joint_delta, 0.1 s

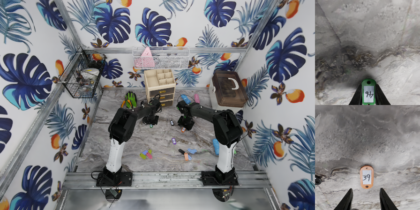R joints 27 114 78 -53 0 60, 324 -137 35, 0 1 -100, -53 -85 -1, 41. L joints -30 123 85 -44 -3 -17, 378 98 14, 15 -3 -99, -22 -98 -1, 20. Camera -131 62 892, 62 -1 -79, -1 -100 0

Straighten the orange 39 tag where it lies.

R501530491526504500501 L480455517440505569493
